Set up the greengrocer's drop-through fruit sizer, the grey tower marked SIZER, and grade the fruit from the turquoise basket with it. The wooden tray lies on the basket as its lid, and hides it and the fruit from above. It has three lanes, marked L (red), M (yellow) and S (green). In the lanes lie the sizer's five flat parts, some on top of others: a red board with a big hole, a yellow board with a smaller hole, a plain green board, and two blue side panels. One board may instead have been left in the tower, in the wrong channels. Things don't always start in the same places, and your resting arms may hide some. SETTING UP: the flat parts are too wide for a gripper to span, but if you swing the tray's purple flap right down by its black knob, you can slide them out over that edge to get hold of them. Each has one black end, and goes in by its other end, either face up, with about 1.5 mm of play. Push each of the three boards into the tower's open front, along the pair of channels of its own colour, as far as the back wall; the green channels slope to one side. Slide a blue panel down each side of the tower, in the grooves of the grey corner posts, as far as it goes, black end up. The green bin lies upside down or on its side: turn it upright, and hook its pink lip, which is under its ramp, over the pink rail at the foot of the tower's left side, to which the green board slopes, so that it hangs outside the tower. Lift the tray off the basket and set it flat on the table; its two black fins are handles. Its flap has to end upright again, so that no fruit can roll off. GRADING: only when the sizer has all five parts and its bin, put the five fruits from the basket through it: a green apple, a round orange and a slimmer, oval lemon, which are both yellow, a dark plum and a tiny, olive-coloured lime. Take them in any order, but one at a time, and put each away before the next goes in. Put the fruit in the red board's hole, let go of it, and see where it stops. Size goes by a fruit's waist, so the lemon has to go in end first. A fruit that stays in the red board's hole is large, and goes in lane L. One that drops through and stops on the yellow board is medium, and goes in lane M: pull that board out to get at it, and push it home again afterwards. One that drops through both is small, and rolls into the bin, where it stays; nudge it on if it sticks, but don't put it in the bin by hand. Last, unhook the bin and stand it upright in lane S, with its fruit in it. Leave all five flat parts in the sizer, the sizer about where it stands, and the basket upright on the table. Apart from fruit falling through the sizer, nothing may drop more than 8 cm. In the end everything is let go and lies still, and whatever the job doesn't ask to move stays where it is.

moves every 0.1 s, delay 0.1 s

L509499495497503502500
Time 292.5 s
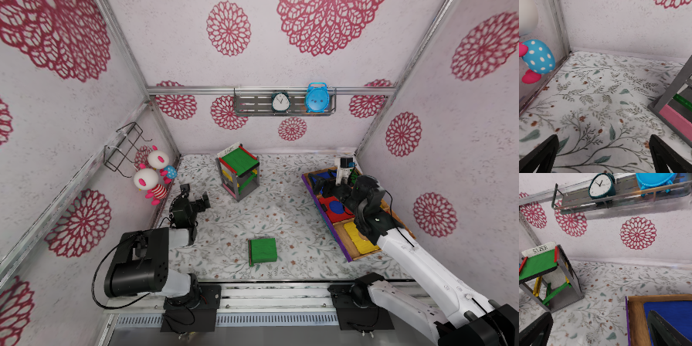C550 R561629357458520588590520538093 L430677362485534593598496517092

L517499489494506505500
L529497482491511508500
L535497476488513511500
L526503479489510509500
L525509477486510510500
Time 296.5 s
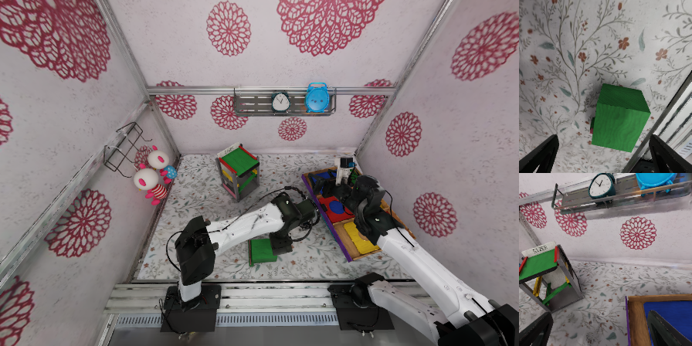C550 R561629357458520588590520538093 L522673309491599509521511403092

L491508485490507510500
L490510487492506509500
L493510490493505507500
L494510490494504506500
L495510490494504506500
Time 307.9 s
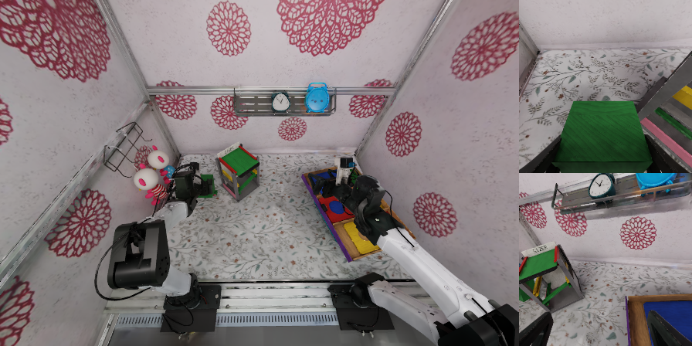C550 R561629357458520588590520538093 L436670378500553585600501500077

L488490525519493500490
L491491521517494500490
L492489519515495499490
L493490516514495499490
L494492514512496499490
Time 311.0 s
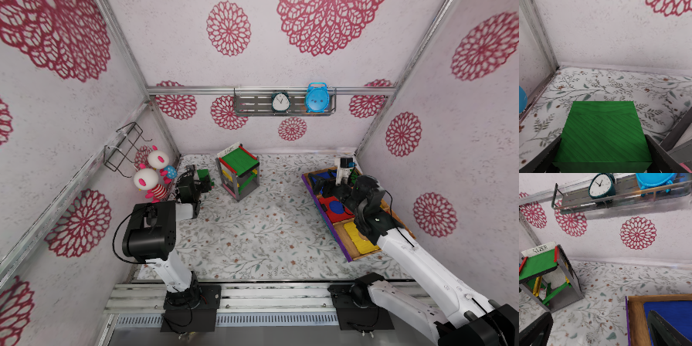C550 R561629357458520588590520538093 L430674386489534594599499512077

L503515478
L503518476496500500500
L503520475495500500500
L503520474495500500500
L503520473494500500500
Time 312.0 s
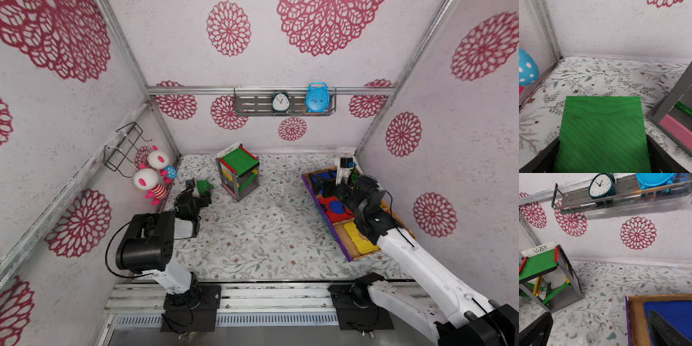C550 R561629357458520588590520538093 L432679370489533594599499512077

L504523470482500498500
L504526469481500498500
L504529467479500498500
L504533466478500498500
L504536464476501498500
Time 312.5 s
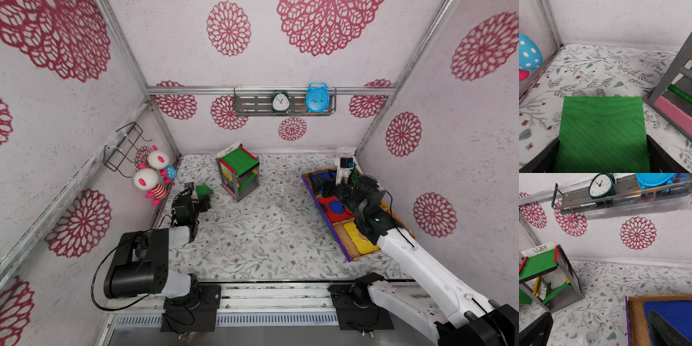C550 R561629357458520588590520538093 L433679362489542590599499512077

L504540462474501497500
L505544460472501497500
L505542465475501498500
L505543466475501498500
L505544466475501498500
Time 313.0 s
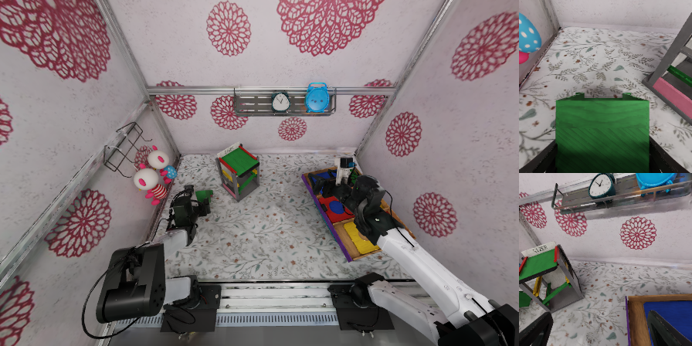C550 R561629357458520588590520538093 L433681357490552585599499512077

L505545465475501498500
L505545465476500498500
L504545465477500498500
L504546464478500498500
L505547463479501498500
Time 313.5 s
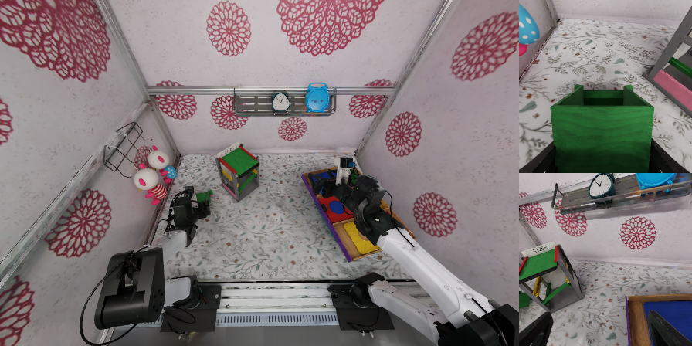C550 R561629357458520588590520538093 L434682354490555583599499512077

L505548463479501498500
L504546465479501498500
L503537472482500498500
L503526480487500499500
L503519485490501499500
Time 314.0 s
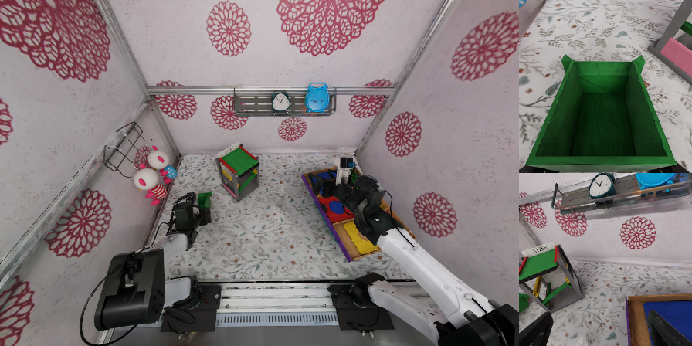C550 R561629357458520588590520538093 L434690348491564576599499512077

L502518486490500499500
L502517486491500499500
L502516487491500499500
L501515488492500499500
L501514489493500499500
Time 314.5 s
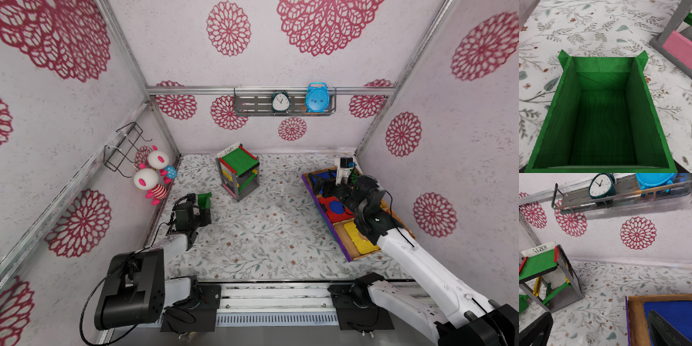C550 R561629357458520588590520538093 L435692347491566574599499513077

L501510492495500500500
L501505496
hold
hold
L500498502
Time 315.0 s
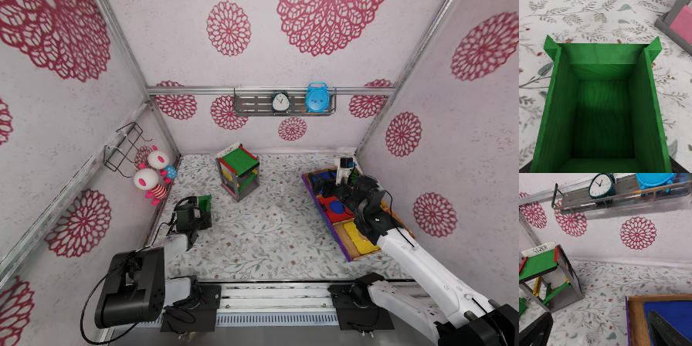C550 R561629357458520588590520538093 L435695344492571570599499513077

L500497503
L500496503
L500496503
L500496503
L500496503
L500496503
L500496503
L500496503
L500496503
L500496503
L500497503
L500497503
L499487503501501500490
L499478502
L499473504501504500490
L500470507501507500490
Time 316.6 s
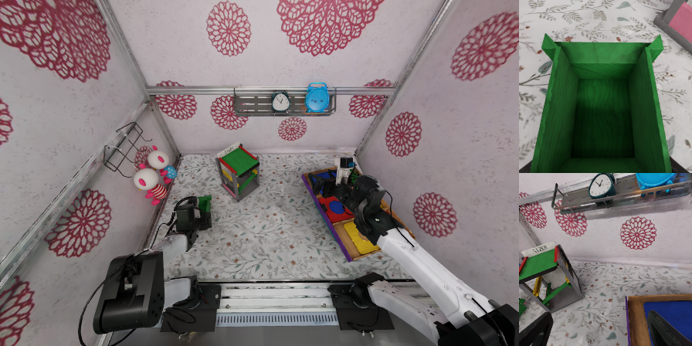C550 R561629357458520588590520538093 L435695343492572569599500512077

L501480508499513501490
L502489506497519501490
L503494506497524502490
L505495508497527502490
L508495509498529502490
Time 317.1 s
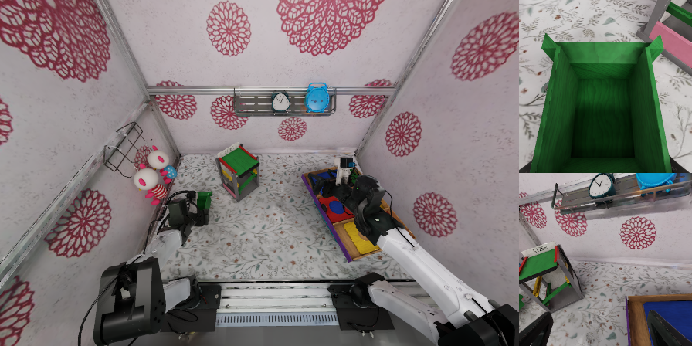C550 R561629357458520588590520538093 L435688345502573569600500497077

L509493509498531501490
L509493509499531501490
L509494508498531501490
L510495506498531500490
L510495504498531500490
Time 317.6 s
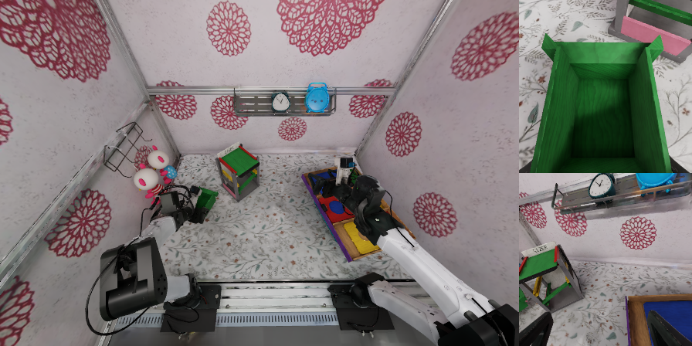C550 R561629357458520588590520538093 L436687349521576562594502465077

L510495503498530499490
L510495501498530499490
L513497502498526498490
L515498503498523497490
L519499505498517497490
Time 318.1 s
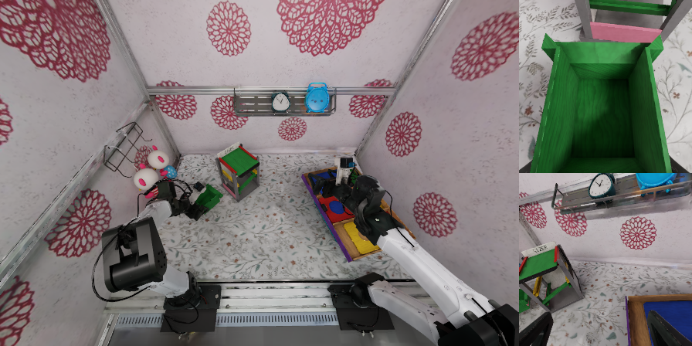C550 R561629357458520588590520538093 L437686353537578550578503438077

L522499508498512496490
L523499510499508496490
L520499510499505496490
L515498510499503496490
L509496509500501496490
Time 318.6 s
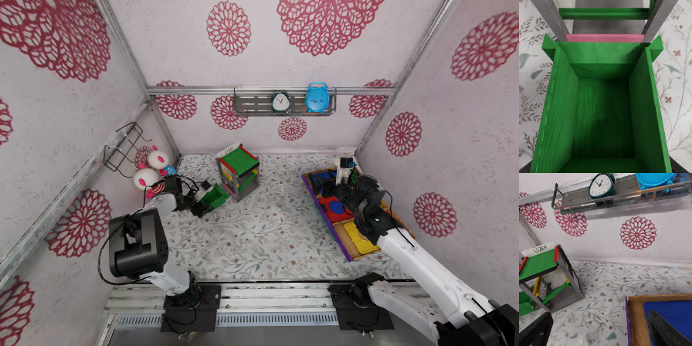C550 R561629357458520588590520538093 L443687356542579544570502429077

L507496510501500496490
L507496510501500496490
L508497510500500497490
L509498510500500497490
L508497511
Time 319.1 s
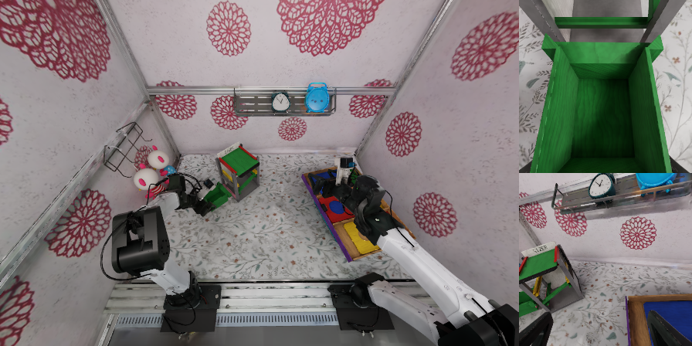C550 R561629357458520588590520538093 L446688358543579544570502428077

L505497509
L503497508
L501497506
L500497505
L501497505
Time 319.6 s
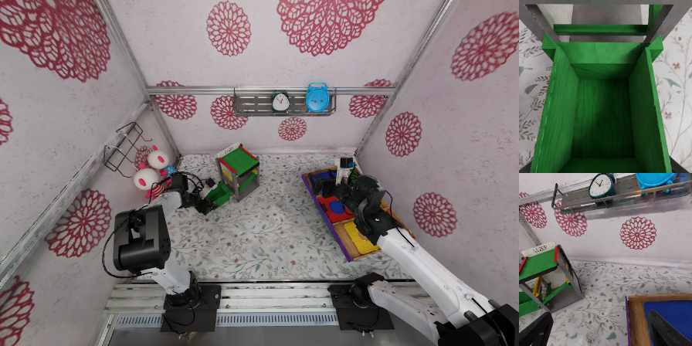C550 R561629357458520588590520538093 L448688360544578544570501428077

L501497505
L501498503
L501499500
L502500499
L502500498
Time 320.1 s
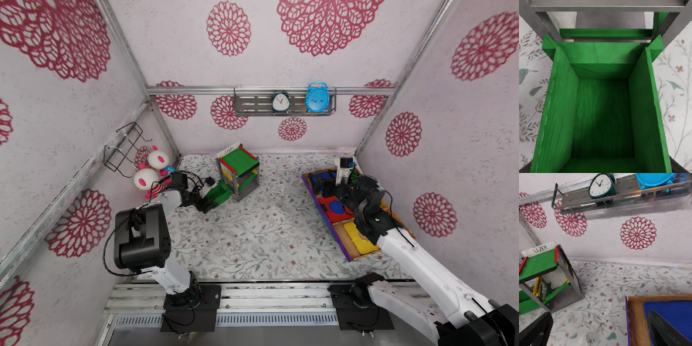C550 R561629357458520588590520538093 L447687361544578545570502429077

L502499498
L502499498
hold
hold
hold
hold
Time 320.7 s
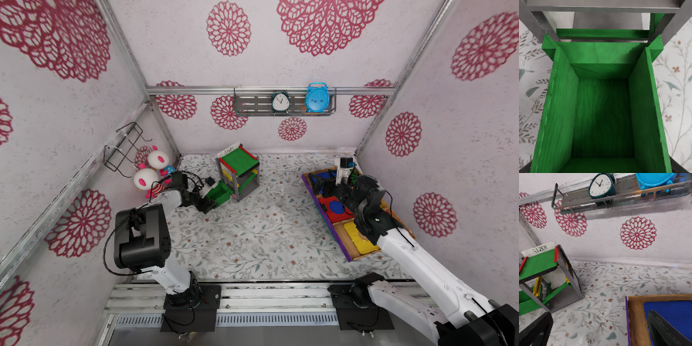C550 R561629357458520588590520538093 L448687361545578544570500428077

hold
L501499502
L502499504
L503499506
L505500506
L506502506
L507503507
L506502509
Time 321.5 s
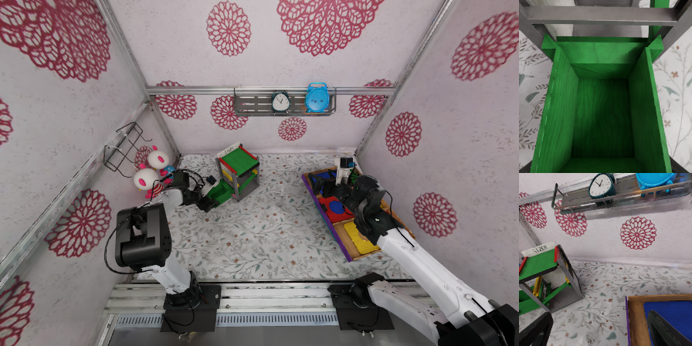C550 R561629357458520588590520538093 L450686362546577544569499428077

L506501511
L503501509
L501501508
L501501508
L501501508
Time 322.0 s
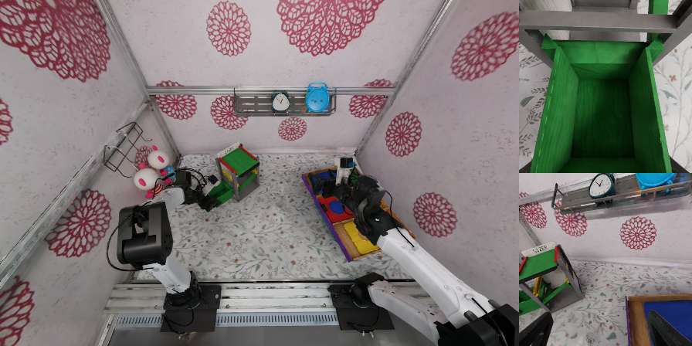C550 R561629357458520588590520538093 L451687363547578542569498428077

L500509504501500501490
L500514500500500500490
L500515499
L499517498
L499516495500501500490
L499516494
L498517494
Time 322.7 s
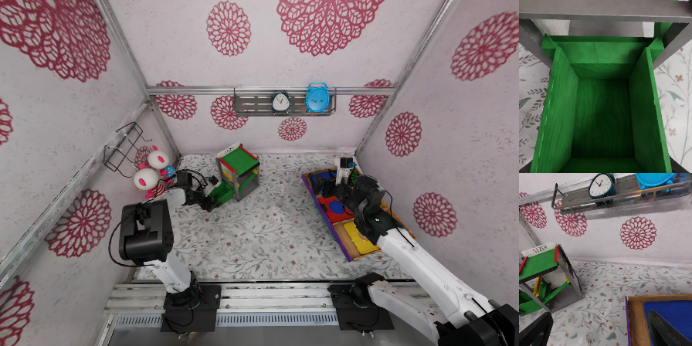C550 R561629357458520588590520538093 L451690364547577543569498428077

L498517493
L498516493500501499490
L498512495501501500490
L497508497
L496505499501500501490
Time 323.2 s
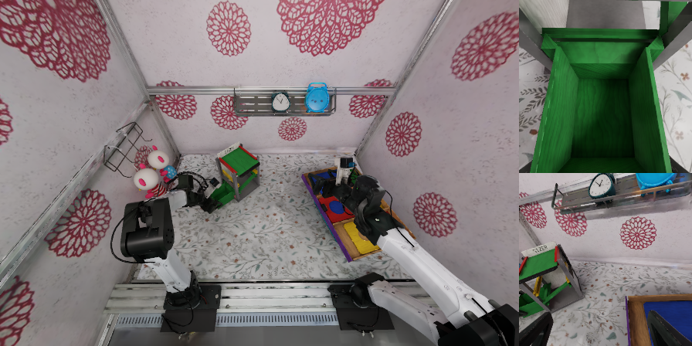C550 R561629357458520588590520538093 L452693364548576544569498428077

L496505499
L496504498
L496505498
L496504498
L496505498
L496505498
L496504498
L497504498
L498504497
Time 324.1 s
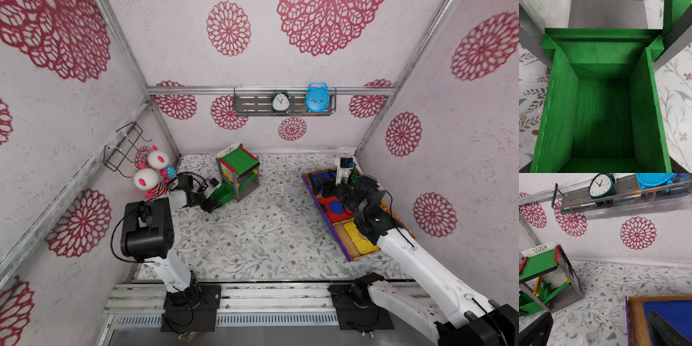C550 R561629357458520588590520538093 L451693365547576545569500428077

L499503497
L499503497
L499503496
L499503496
L499503496
L499503497
L500503497
L500503497
L500503497
L500503497
L500503497
L500503497
L500503497
L500503497
L500503497
L500502497
R492503501497499504473 L500503498501500499490
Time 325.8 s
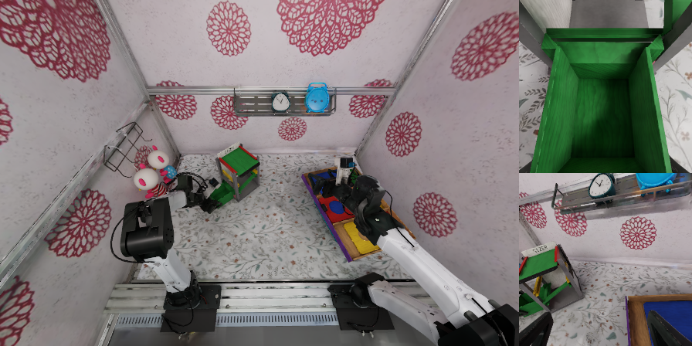C550 R561629357458520588590520538093 L451693365548575546569500428077

R485505501494497508473 L501504499503500497490
R475508503490495514486 L501505501504500495490
R467508504488494519500 L501504503505500495490
R462505504488494522500 L501503502503500496490
R460500503488493524500 L501502501501500497490
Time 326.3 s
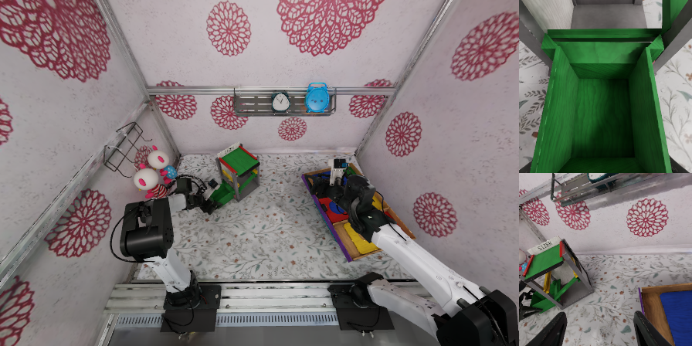C550 R555635358453526584586534538066 L451694365550571549569501428077

R460496504489493526500 L501501501501500498515
R460494504489494526500 L501501501500500498515
R459495504489493526500 L499489502502500498512
R459495504488493526500 L497470508507500499500
R459494505488493527500 L494457505507500499500
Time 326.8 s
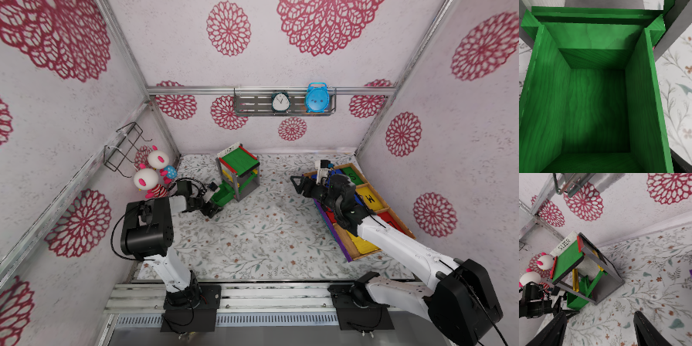C550 R540640359440527575571562534066 L451697362551573546569498428091

R459494504488493527500 L491447502507501499500
R458493503489493527500 L490441501507501499500
R458493503489493527500 L492440501506502498500
R459492504489493527500 L499438502506502498500
R461491504489493526500 L504436504506502497500
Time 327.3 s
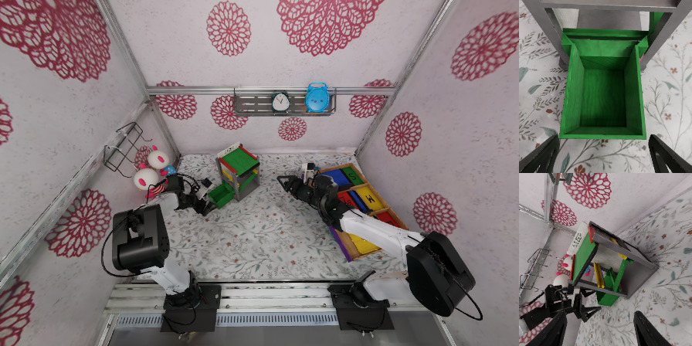C550 R525645360429523566548585523066 L446686360549574547570498429091

R471488503493494521500 L506444505506502497500
R471487502493494521500 L507442504508503498500
R468489502493494521500 L509441502509503499500
R472490502494494518500 L509446502510503499500
R469495501492494519500 L513451499517505502500
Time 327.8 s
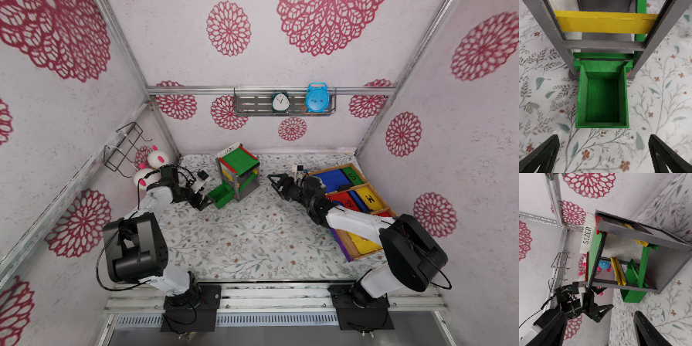C550 R516647361422514560527595513066 L446674359549574546570498428091

R468495502491493521500 L516459494522508504500
R460492508493494519500 L518466491524509506500
R456492513495495515500 L518468493525509506500
R457488516497496512500 L516468499526509506500
R472488511500498509500 L516467499528509507500
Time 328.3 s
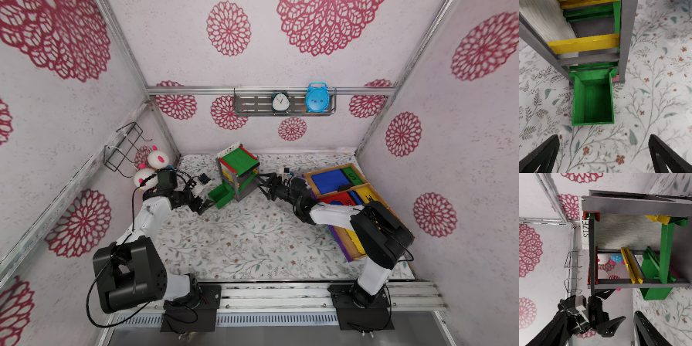C550 R500649364416506553507600501066 L450666353548569554565513425091

R487492506500499506500 L518465497531510508500
R497498503 L519463494533511509500
R498499503 L519462494534511510500
R498500502 L518461495534511510468
R497500502 L519462494534511510468
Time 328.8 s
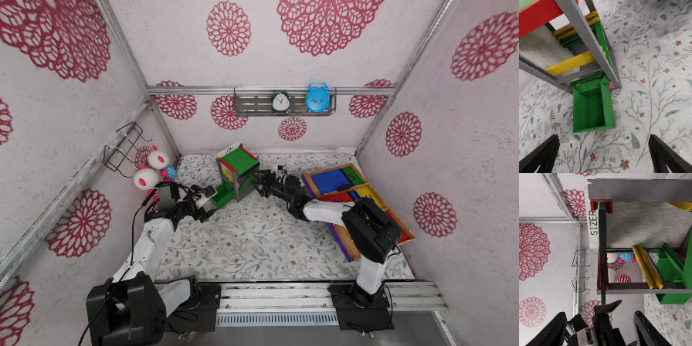C550 R496647365414501552501600500066 L455663346547560565554539425084

R498500503 L518461494534511510483
R498500502 L518461492535511510500
R499498501 L518461492535511510500
L519461490534511510500
L520460489534511510500
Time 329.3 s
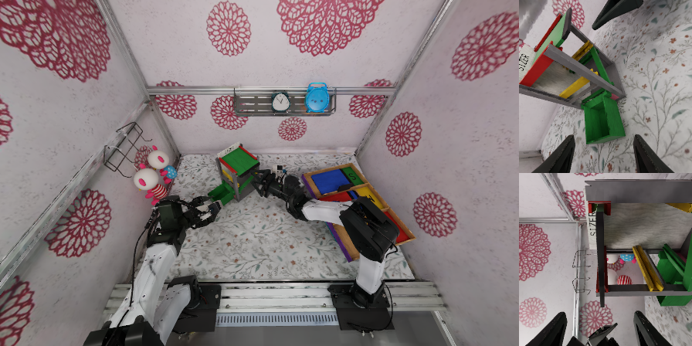C550 R495647366414500552500600500066 L461659339549545575539565435060

L519460488534511510500
L519461486534511510500
L518461486534511509500
L519461484534511509500
L520461483533511509500
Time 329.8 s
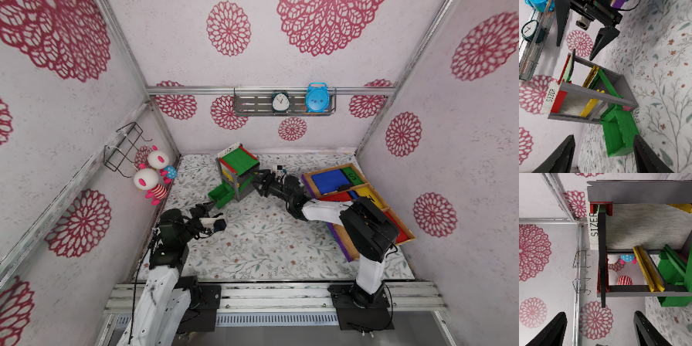C550 R495647366415500552500600501066 L466655333553529579521586454060

L516464488527509506500
L515465488525508506500
L513468488524508505500
L514469486523508505500
L511471489520506503500
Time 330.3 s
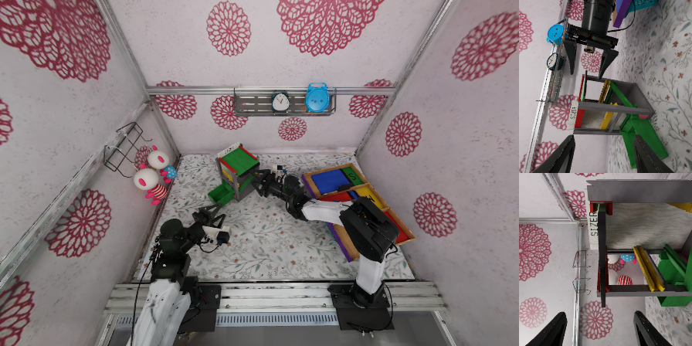C550 R495647366415500552500600501066 L471651329558517580510596472060

L511471490518506502500
L510473490517506502500
L510472489518506502500
L511472488518506502500
L511472488518506502500
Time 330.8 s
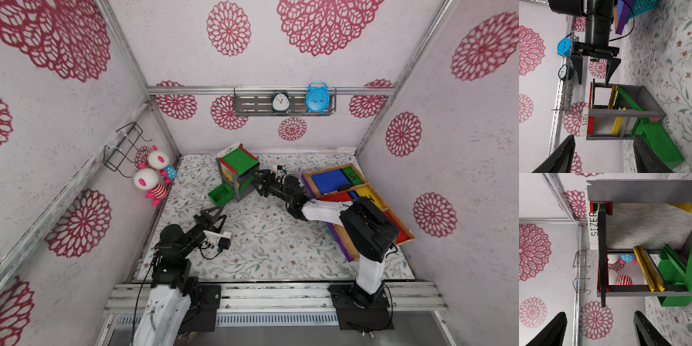C550 R495647366415500552500600501066 L473649326561510578503599485060

L510473489517506502500
L507474492514504500500
L506475493512504499500
L505475493511503498500
L505476494511503498500
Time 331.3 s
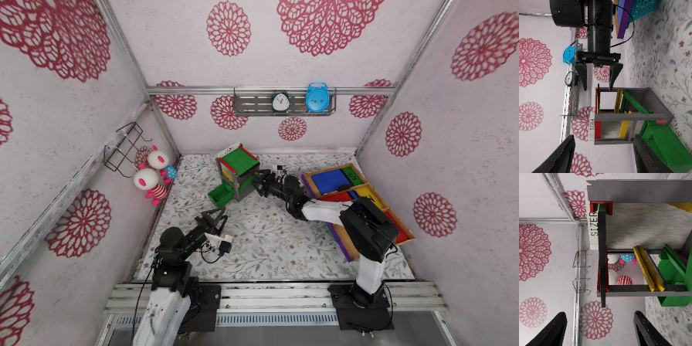C550 R495647366415500552500600501066 L474647324563507577499600491060

L505476494510503498500
L505477494510503498500
L504479495509503498500
L503484497506502498500
L502490498503501499500
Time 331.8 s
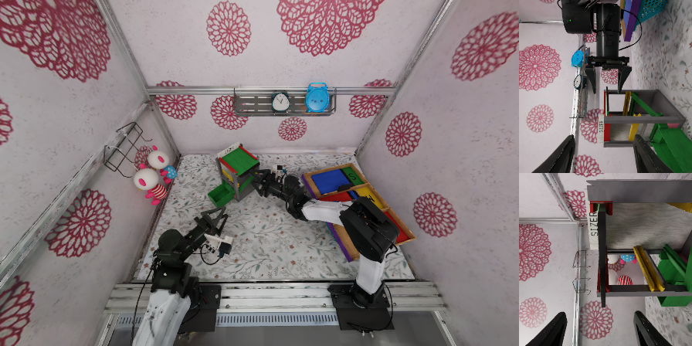C550 R495647366415500552500600501066 L475644323565502576499600498060

L501495499
L500496500
L499497501
L499498501
R494500504 L499498501
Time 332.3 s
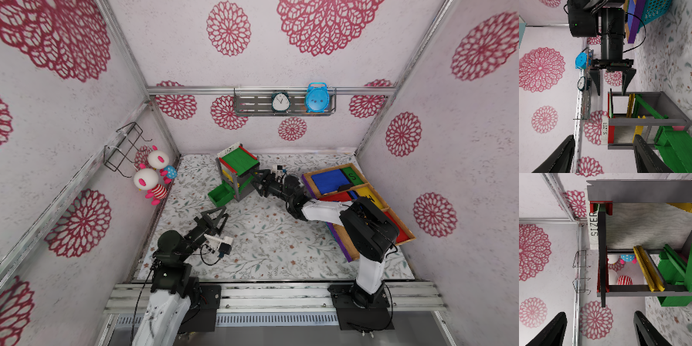C550 R495647366415500552500600501066 L476642323566500575500600501060

R488501508 L499498501
R485502510
R489511508
R492517507497501497500 L500502500
R493517507497501497500 L500503500
